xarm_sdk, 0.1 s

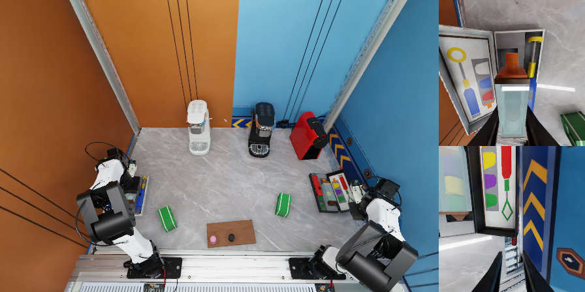R 190 -519 85, 25 -38 -89, -3 -92 38, 32. L 282 461 74, 6 12 -99, 6 -99 -12, 37. Camera -123 59 877, 64 1 -76, 1 -100 0
right.set_servo_cartesian([190.4, -519.5, 85.3, 156.9, -13.8, 4.0])
right.set_gripper_position(290)
left.set_servo_cartesian([282.5, 460.9, 74.4, -173.3, -4.0, 2.7])
left.set_gripper_position(328)

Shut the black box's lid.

right.set_servo_cartesian([189.3, -519.9, 85.4, 156.9, -13.7, 3.7])
left.set_servo_cartesian([277.2, 471.1, 77.2, -169.6, -2.8, 3.0])
left.set_gripper_position(0)
